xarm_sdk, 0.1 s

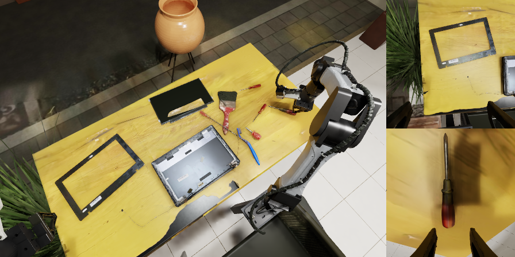R 238 -634 53, 3 -6 -100, 58 -81 7, 43. L 293 297 295, 43 -9 -90, -5 -100 8, 93. Camera 117 -23 792, 34 -22 -91, -54 -84 0
right.set_servo_cartesian([238.4, -634.0, 53.4, 176.1, 0.6, 35.2])
right.set_gripper_position(389)
left.set_servo_cartesian([292.7, 296.5, 295.4, 175.1, -25.9, -0.6])
left.set_gripper_position(850)

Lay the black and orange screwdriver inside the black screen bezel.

right.set_servo_cartesian([238.9, -640.7, 54.5, 174.7, 1.2, 36.1])
right.set_gripper_position(388)
left.set_servo_cartesian([292.8, 296.5, 295.4, 175.1, -25.9, -0.6])
